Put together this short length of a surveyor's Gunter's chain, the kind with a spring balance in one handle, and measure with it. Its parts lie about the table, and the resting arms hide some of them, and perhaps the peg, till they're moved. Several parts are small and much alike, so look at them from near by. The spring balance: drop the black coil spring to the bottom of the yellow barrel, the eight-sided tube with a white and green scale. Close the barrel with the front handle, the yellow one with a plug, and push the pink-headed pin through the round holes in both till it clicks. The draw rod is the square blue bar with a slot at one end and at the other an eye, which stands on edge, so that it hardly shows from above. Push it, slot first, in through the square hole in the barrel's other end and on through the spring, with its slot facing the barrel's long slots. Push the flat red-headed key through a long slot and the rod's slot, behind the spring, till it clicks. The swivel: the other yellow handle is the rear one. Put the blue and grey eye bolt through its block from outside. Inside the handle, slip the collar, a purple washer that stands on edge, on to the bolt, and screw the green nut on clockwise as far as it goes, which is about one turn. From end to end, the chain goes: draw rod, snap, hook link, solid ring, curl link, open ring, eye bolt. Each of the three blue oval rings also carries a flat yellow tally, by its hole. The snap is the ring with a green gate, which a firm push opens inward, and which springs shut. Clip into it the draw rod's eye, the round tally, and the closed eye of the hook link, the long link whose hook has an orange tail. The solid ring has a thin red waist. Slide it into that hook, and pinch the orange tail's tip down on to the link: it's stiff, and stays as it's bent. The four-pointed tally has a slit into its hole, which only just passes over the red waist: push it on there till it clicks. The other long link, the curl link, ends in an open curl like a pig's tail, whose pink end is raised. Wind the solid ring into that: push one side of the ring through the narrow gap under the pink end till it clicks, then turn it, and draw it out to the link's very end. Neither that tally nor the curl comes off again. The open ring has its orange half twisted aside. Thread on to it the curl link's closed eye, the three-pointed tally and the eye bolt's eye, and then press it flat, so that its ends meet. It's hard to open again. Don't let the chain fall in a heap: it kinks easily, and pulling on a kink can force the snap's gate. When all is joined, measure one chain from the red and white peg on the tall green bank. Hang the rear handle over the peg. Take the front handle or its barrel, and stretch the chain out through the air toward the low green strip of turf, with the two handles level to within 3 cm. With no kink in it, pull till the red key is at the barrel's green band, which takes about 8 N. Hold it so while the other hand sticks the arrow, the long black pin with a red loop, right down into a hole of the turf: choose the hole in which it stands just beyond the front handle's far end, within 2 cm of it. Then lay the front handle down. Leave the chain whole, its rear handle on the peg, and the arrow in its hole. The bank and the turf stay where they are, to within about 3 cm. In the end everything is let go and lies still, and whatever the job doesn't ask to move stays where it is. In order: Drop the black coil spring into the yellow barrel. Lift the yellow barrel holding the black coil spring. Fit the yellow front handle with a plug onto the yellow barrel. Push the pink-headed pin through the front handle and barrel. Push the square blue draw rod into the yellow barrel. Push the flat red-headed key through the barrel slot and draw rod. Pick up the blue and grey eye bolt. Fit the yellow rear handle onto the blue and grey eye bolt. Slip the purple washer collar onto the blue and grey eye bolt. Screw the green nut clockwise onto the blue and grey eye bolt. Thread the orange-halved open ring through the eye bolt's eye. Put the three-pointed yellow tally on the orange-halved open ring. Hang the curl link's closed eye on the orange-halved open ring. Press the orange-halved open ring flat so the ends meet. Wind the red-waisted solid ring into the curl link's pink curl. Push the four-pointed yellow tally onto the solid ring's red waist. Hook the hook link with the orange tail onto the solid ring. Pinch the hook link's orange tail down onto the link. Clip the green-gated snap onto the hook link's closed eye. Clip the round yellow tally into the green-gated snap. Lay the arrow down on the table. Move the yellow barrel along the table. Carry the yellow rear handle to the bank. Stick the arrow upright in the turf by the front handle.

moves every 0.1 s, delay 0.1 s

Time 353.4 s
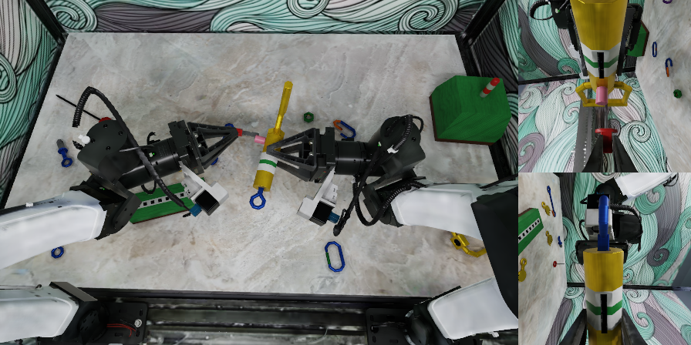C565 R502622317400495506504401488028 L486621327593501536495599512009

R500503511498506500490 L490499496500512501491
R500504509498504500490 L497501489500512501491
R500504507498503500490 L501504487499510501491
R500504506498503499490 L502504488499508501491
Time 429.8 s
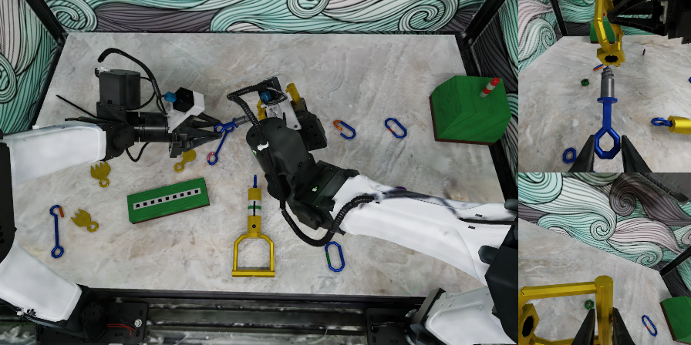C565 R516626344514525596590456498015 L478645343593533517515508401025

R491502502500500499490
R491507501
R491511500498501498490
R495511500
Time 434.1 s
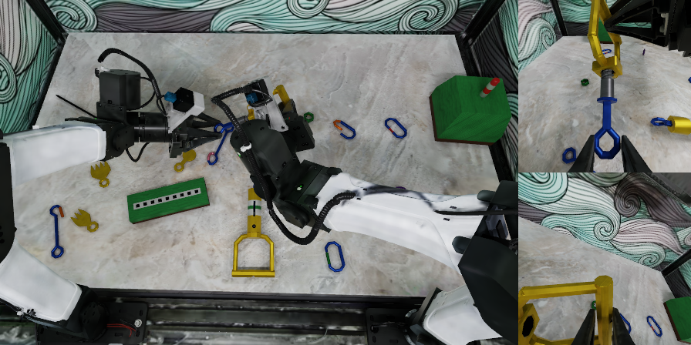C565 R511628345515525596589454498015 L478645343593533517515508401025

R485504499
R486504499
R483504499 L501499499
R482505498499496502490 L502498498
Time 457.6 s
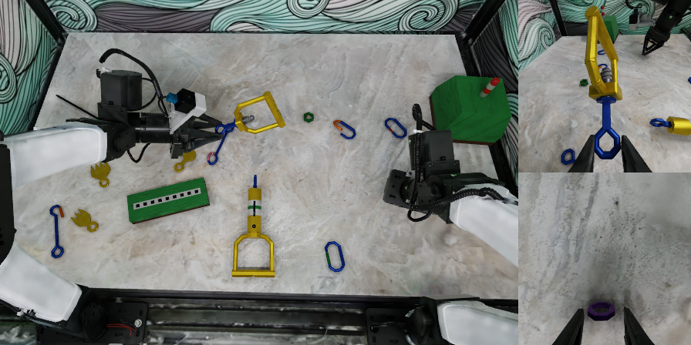C565 R575672317511592537595500470036 L479645342593534517515508401024

R500503503
R500503503
R500503502
R500503502
R500503502
R500503502
R500503502
R500503502
R500502502
hold
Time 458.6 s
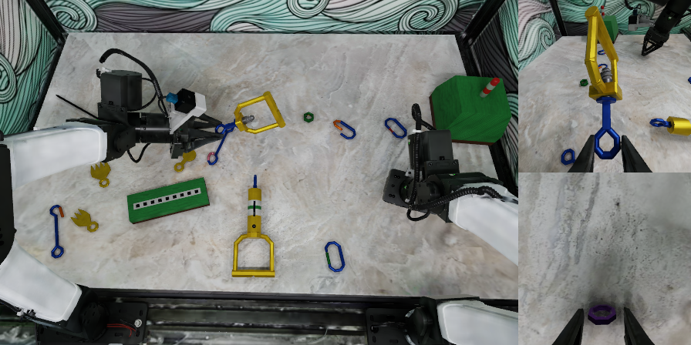C565 R575672318511592537595500470036 L479645342593534517515508401024

hold
hold
hold
R500500500500501501464
R500500500500501501464
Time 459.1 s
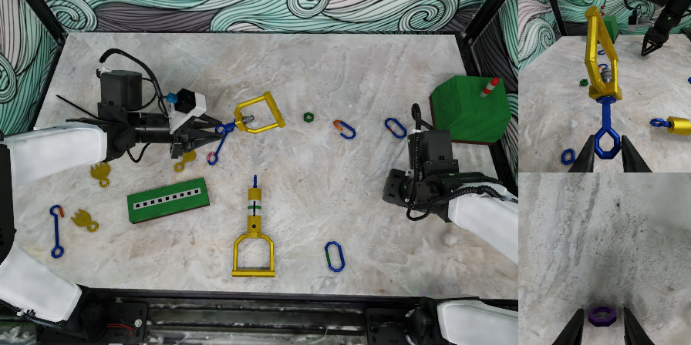C565 R575672318512592537595500469023 L479645342593534517515508401024

R500500500500500501478
R500500500500500501478
R499500500500500501478
R498490500
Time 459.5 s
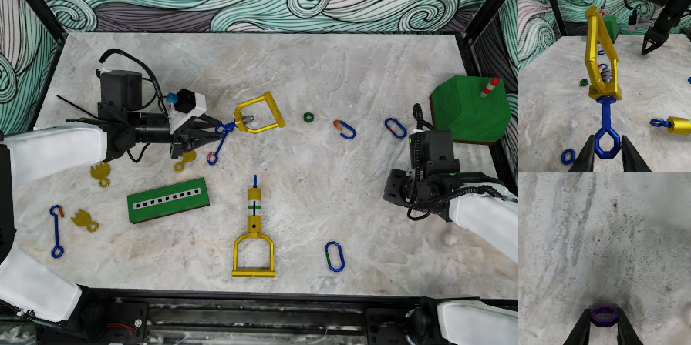C565 R576672318512592536595500469023 L479645342593534517515508401025

R497480500
R491472504502492497490
R483465509504484495490
R479469512506478492490
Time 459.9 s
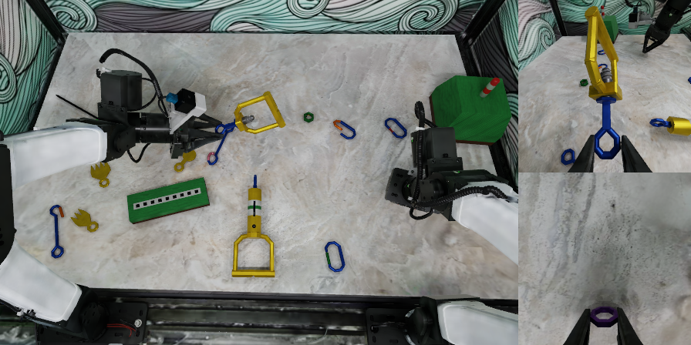C565 R575668318512592538596499473023 L479645342593534517515508401025

R477475510506475490490
R478480510506475489490
R479480511507475489490
R478479513508475489490
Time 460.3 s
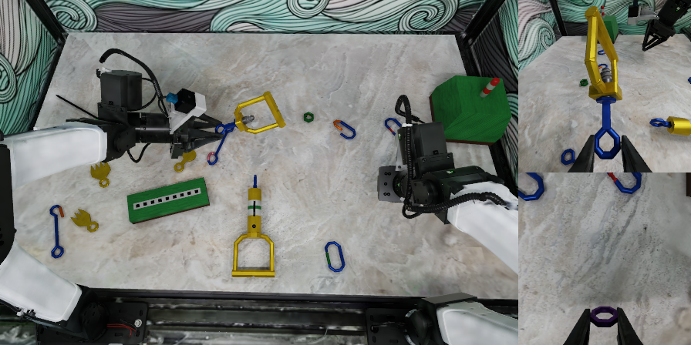C565 R568664320510590542599490497024 L479645342593534517515508401025

R477477516510474489490
R475475517511474488490
R474474518512474488490
R473473517512475489490
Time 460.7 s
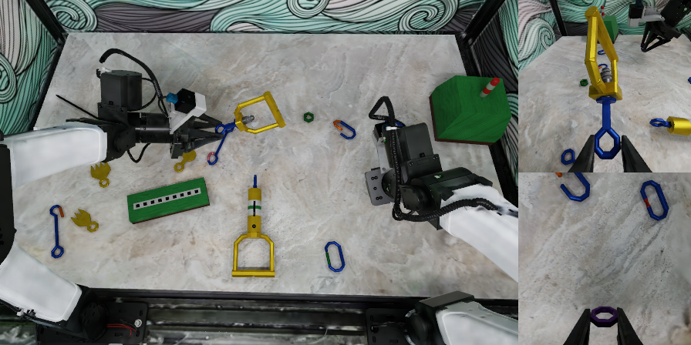C565 R562662322509587549595478522024 L479645342593534517515508401025

R473472518513475489490
R472471517513475489490
R471470518514475489490
R470469517514476489490
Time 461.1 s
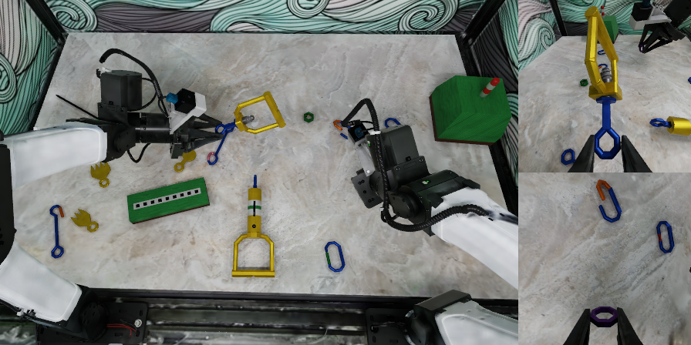C565 R554659325505582556581464545024 L479645342593534517515508401025

R469468517515476489490
R468467517515476489490
R467467516515476489490
R467466515515476489490
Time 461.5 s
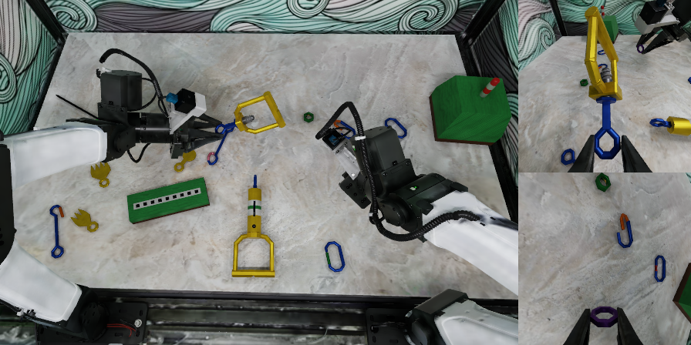C565 R547655327501577564563450560024 L479645342593534517515508401024

R466467515516477489490
R466467513516477489490
R465467513516477489490
R465467512516477489490
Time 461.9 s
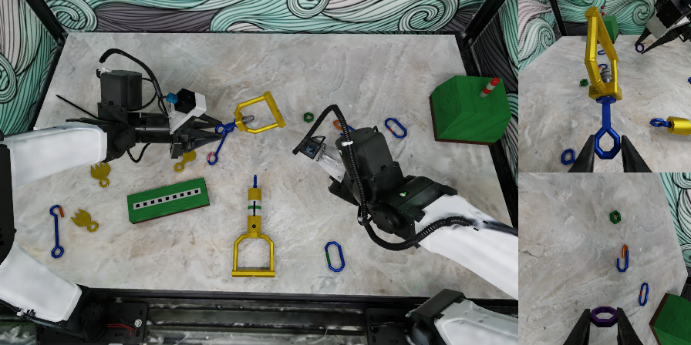C565 R539651329496572570543438566024 L479645342593534517515508401024

R464467512516478489490
R463468510516478489490
R462468509516478488490
R462468508517478488490
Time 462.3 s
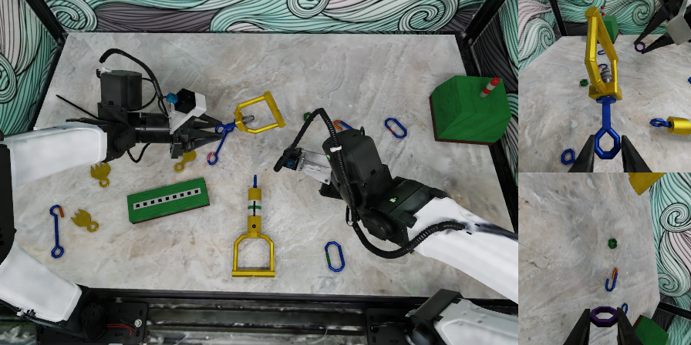C565 R530646330488564576516426565024 L479645342593534517515508401024

R462467508517479488490
R462466506518479488490
R461465506518479489490
R461465504519479489490
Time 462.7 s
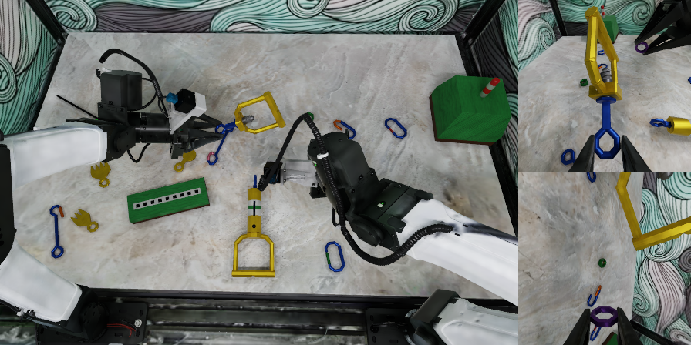C565 R522642330482558579493419558024 L479645342593534517515508401024

R460465504519480489490
R460464502519480489490
R460463502520481489490
R460466507519482490490
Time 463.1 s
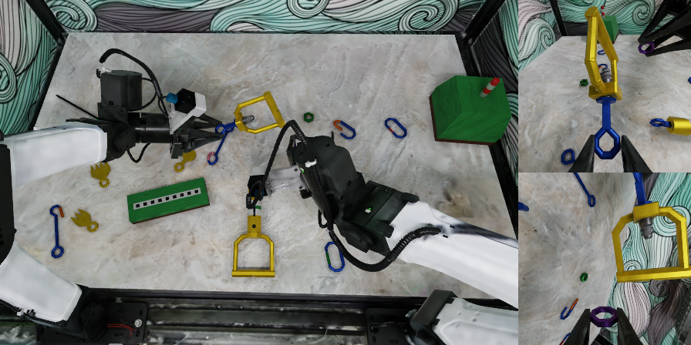C565 R512638330473551582471415543024 L479645342593534517515508401024

R462471511517485492490
R466475513515488495490
R473479513511491499490
R478480513509494502490
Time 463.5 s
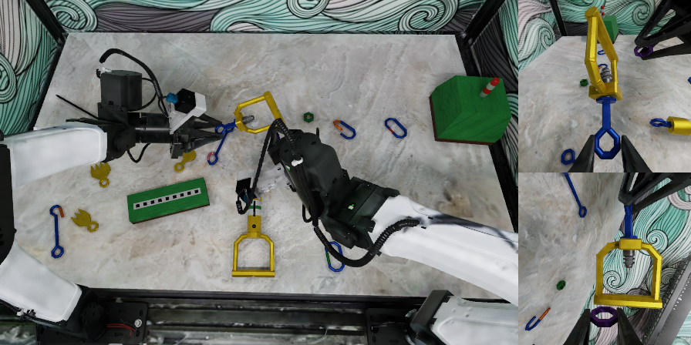C565 R505636334470545584456415530023 L479645342593534517515508401024

R481482513506495504490
R483483513505497505490
R484483512504497505490
R486484512504498505490
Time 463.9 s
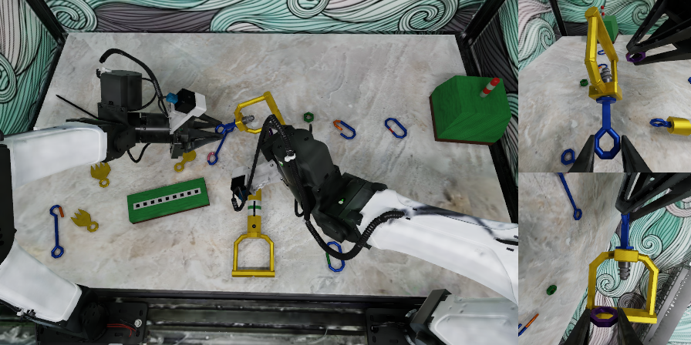C565 R503636336468544584454415527023 L479645342593534517515508401024

R487485512504498506490
R488485511504498506490
R488485508503498505490
R488482506503497505490
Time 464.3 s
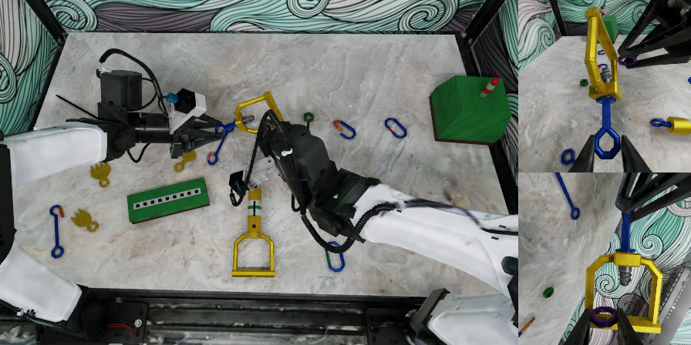C565 R502637339469544584454415527023 L479645342593534517515508401024

R488481505503497506490
R490483504503498505490
R491485504503498505490
R491485504503498505490
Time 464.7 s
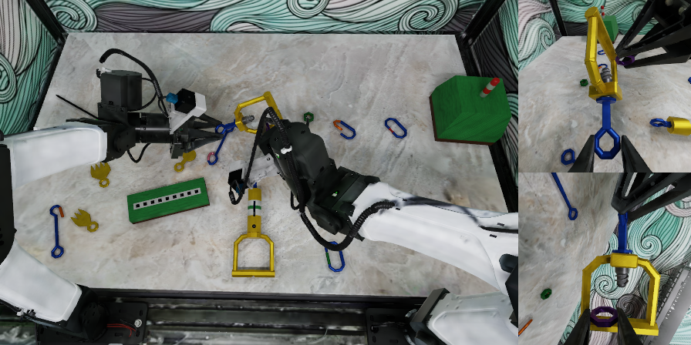C565 R502637339468543584455415526023 L479645342593534517515508401024

R491485503503498505490
R491485503503498505490
R491485503503498505490
R491486503503498505490
R491486503502498504490
R491486503502498504490
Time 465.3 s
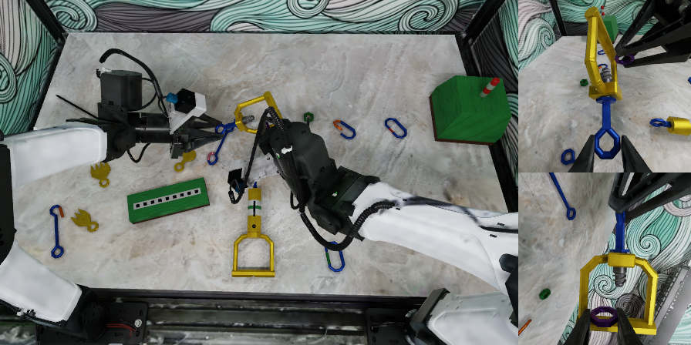C565 R501636339468543585455415526023 L479645342593534517515508401024

R491487503502498504490
R491487503502498504490
R491487503502498504490
R491487503502498504490
R491486503502498504490
R492488502502498504490
R495491501502499503490
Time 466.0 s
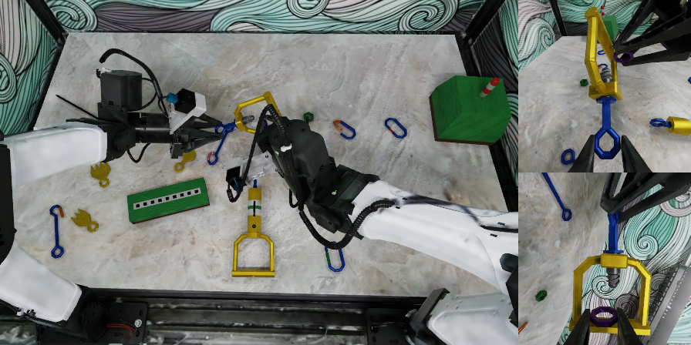C565 R500634340466541585456413525023 L479645342593534517515508401024

R497495500
R497495500
R497496500
R497496500
R497496500
R497496500
R497496500
R497496500
R498497500
R498497500
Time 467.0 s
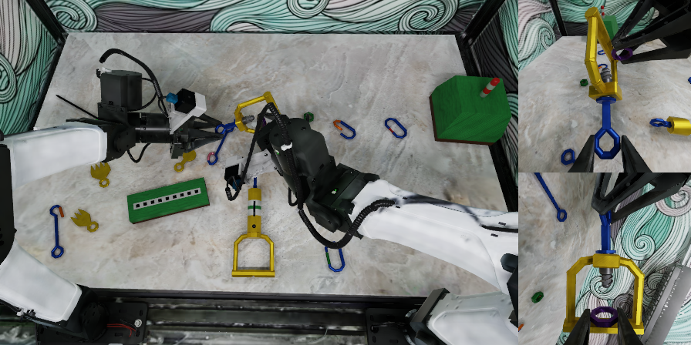C565 R500633340466540585457413524023 L479645342593534517515508401024

R498498500
hold
hold
R498501504
R496503508499500500490
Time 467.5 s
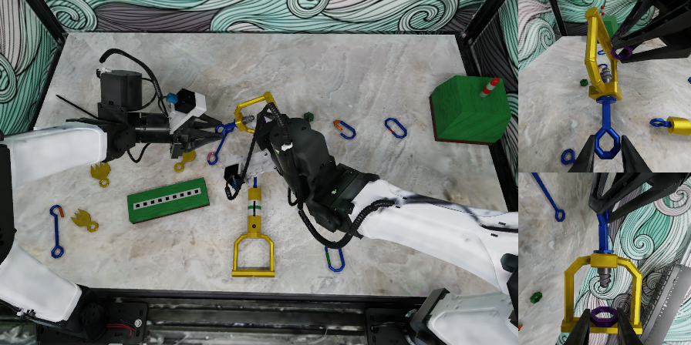C565 R500633340466540585457413523023 L479645342593534517515508401024

R495504510
R495503511499500500490
R498501508
R498501506
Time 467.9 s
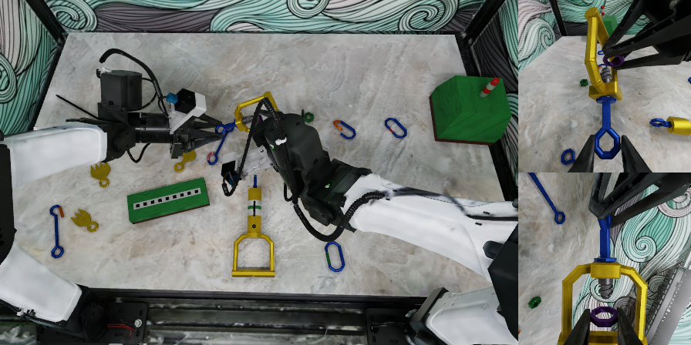C565 R498635343466541585457413525023 L479645342593534517515508401024

R498501505
R495500503
R493500501
R494499500
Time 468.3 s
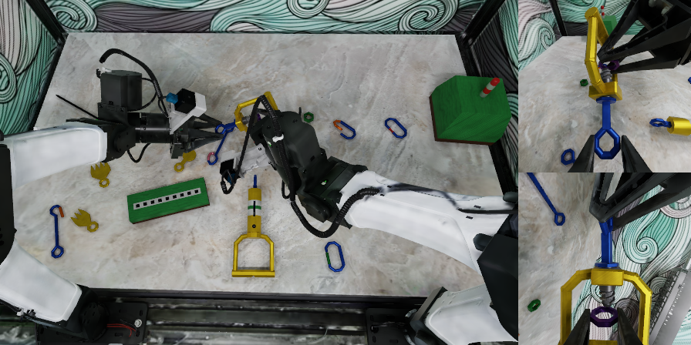C565 R497636344466541584457413525023 L479645342593534517515508401024

R495499500
R495500499
R495500499
R496499499
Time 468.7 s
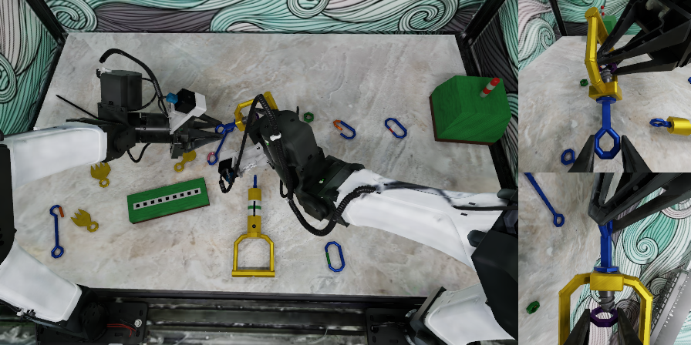C565 R496637344465542584457413525023 L479645342593534517515508401024

R497498499
R497497499
R498498499
R498498499
R498498499
R498498499
R498498499
R498498499
R498498499
R499499499
hold
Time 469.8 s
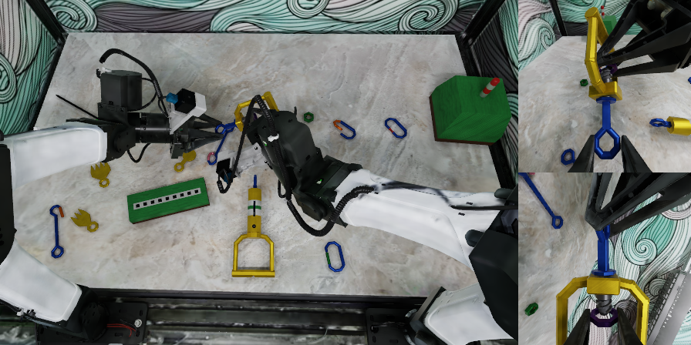C565 R495636344465541584457413524023 L479645342593534517515508401024

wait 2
R501502501498500499490
R502502502
R500503501
R498505499497500498490
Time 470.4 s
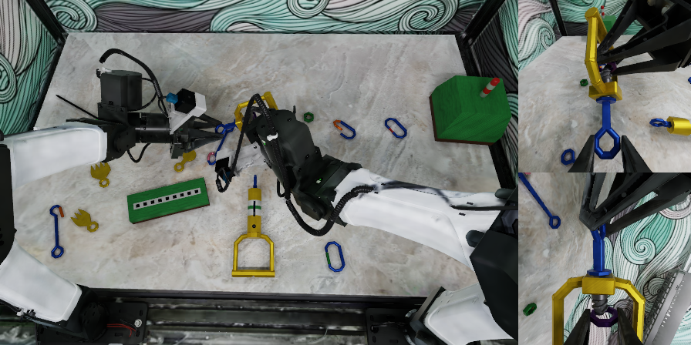C565 R495635344465541585457413524023 L479645342593534517515508401024

R498506498
R497505498
R497505497
R497505498
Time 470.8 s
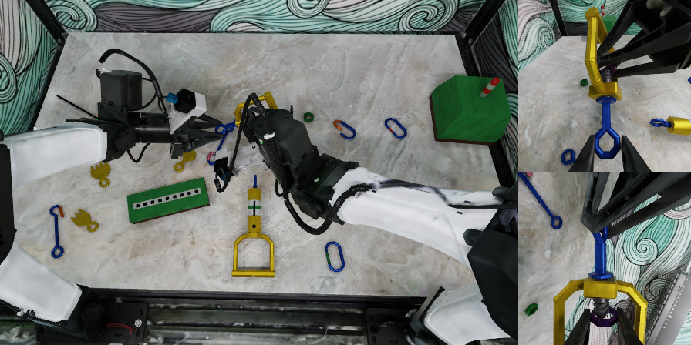C565 R495636344466542584457414525023 L478645342593534517515508401024

R497504498
R496505498
R497504497
R497504497
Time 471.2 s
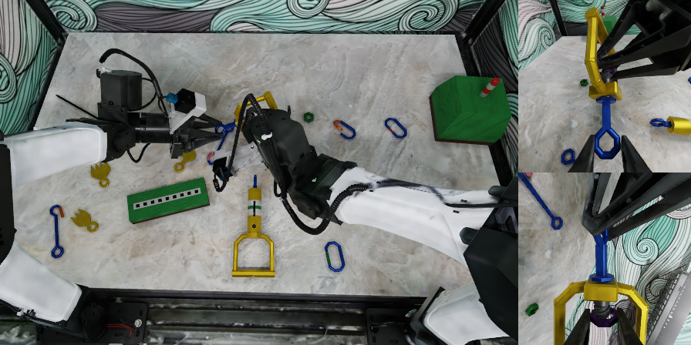C565 R495636345467542585457414526023 L478645342593534517515508401024

R497504497
R497504497
R497504497
R497504497
R497504497
R498503498
R498504498
R498504498
R498503498
R498504497
R498504497
R500503498498496500490
R502502499498495500490
R502503498498495500490
R502503497498495500490
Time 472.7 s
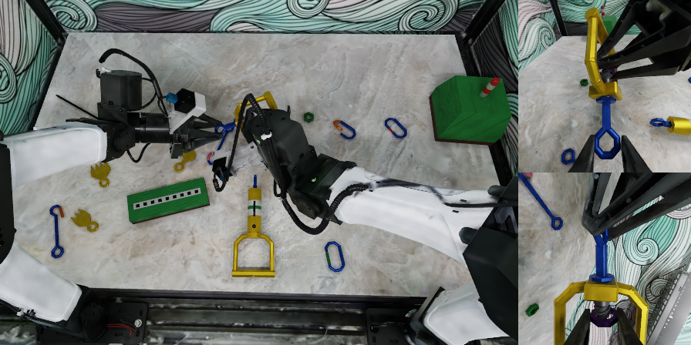C565 R494636345466542584457414526023 L478645342593534517515508401024

R500503494498495499490
R500503493499495499490
R500503493499495499490
R501503494499496499490
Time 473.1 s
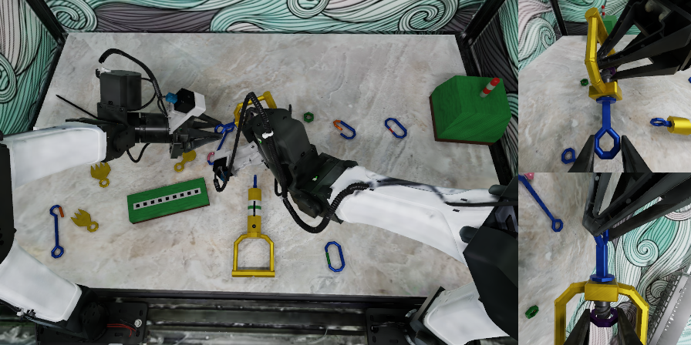C565 R494637345465542584457414526023 L478645342593534517515508401024

R501503494499496499490
R501503494499496499490
R501503494499496499490
R501503494499496499490
R501503494499496499490
R501503494499496499490
R502502496
R502501497
R502501498 L500500502
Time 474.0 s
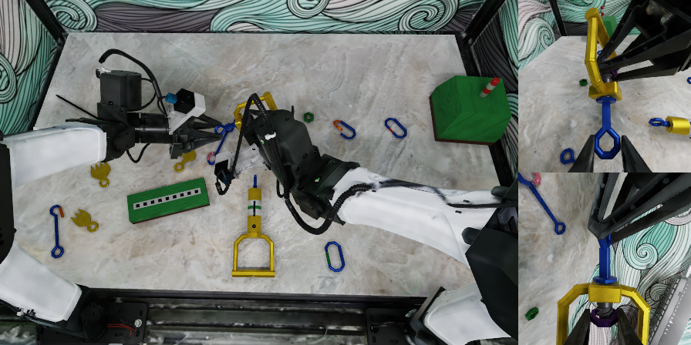C565 R494637344463543582456414525023 L478645342593533516515507401024

R502501498
R502501498 L500500502
R502501498 L499500502
R502501498 L499500502
R502502498 L500500502
R502502498
R502502499 L500500502
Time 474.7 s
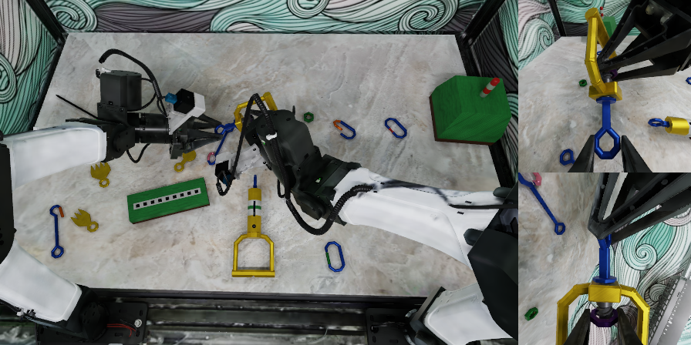C565 R494637343462543582456414524023 L478645342593533516514507401024

R502502499 L499500503
R501502499 L499500503
R499502500498500499490 L499500503
R497502500498499499490 L499500503
R495502500 L499500503
R493503500 L500500503
R492504500 L500500502
R490505499 L500500503
R488505499 L499500503
R487506499 L499500503
R486506499 L499500503
R486506499 L499500503
R487506499 L499500503
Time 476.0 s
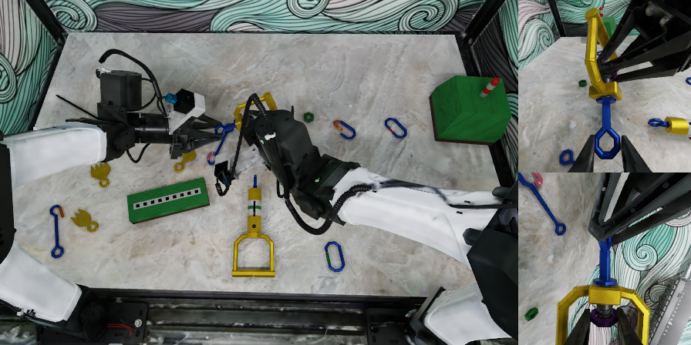C565 R493637343462543582455414525023 L478645342593533516514507401024

R489505499 L500500503
R490505500 L500500503
R490505500 L500500503
R490505500 L499500503
R490504500 L499500503
R490505500 L499501503
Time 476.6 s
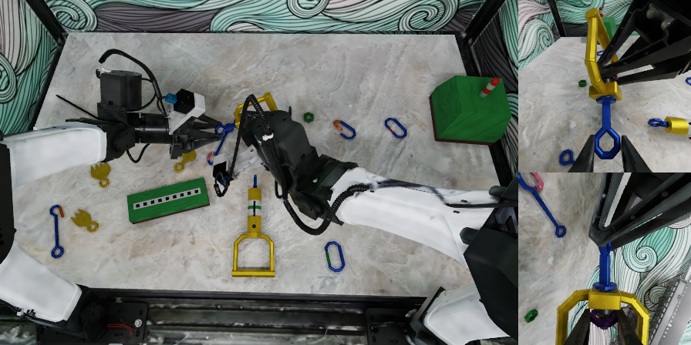C565 R492638343462543582455414525023 L478645342593533516514507401024

R492504499 L499500503
R494502500 L500500503
R495502500 L500500502
R495502500 L500500503
R495502500 L499500503
R495502500 L499501503
R495502500 L499500503
R495502500 L499500503
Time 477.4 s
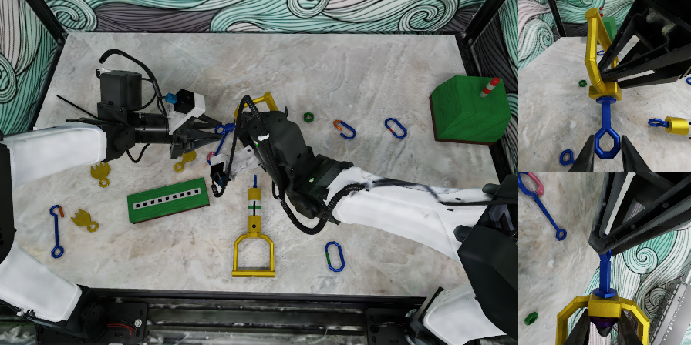C565 R491638343462544581455414525023 L478645342593533516514507401024

R496502500 L499500502
R497501499
R497500499
R497501499
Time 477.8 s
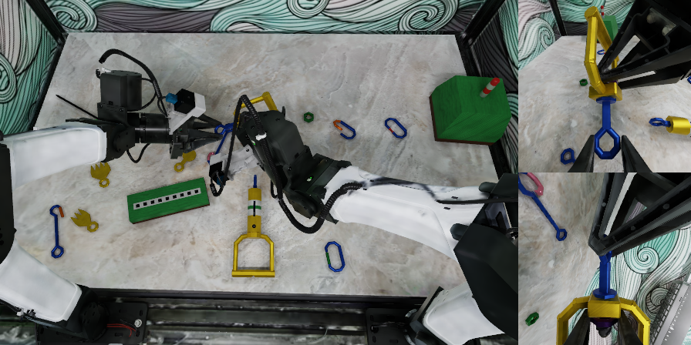C565 R491638344463544582455415526024 L478645342593534517515508401024

R497500499
R497500498
R497500498
R497500499
R497500499
R497500498
R497500498500499500514
R497500499500499500510
R497500499500499500508
R497499500
R501498503
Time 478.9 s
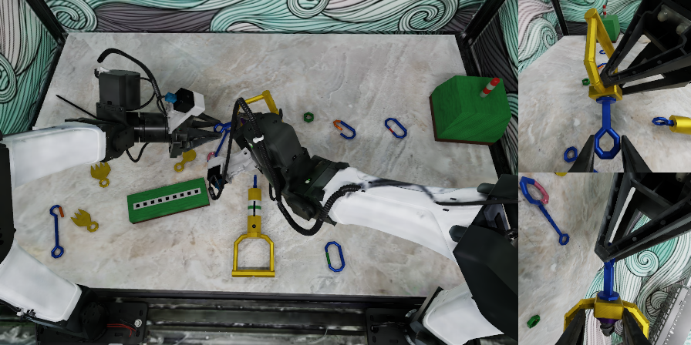C565 R489639342460545580454415525033 L478645343592534518516509402024

R504497506
R505497507
R511493501501503500500
R516488494501503500500
R529485489498504502500
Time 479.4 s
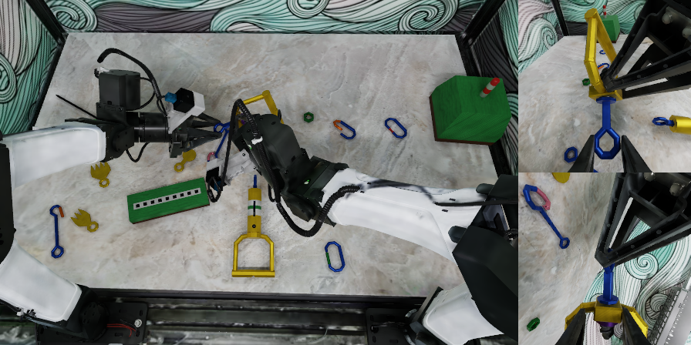C565 R489639341460546579454415526033 L478645343592534518516509402024

R543483486494506504500
R539486491495506504500
R540498505490508506500
R543512518485509507500
